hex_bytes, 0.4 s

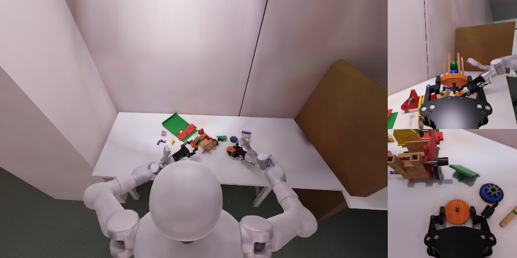R 247 1090 701, -56 50 66, 77 0 64, 52. L -16 930 628, 83 -34 44, 46 -1 -89, 53. Camera 1109, -1 78 63, 100 1 0

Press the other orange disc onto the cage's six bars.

8717FB7C27FA7F680765780080080080080080066D
